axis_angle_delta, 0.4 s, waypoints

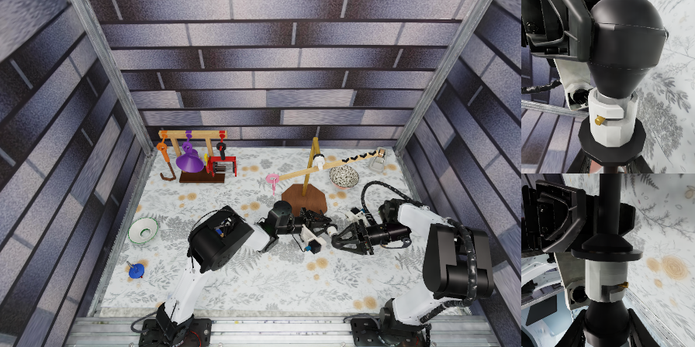R 224 -183 122, -4 91 -42, -20 -42 -89, 38. L 303 -163 98, 11 -99 -12, -35 7 -94, 31. Camera -120 59 893, 63 0 -78, 0 -100 0

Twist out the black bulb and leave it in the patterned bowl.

right position: 0.0 0.0 -0.1; gripper: 0.0
left position: 0.2 0.0 -0.2; rotation: 0.57 0.73 0.38 1.2; gripper: 0.0
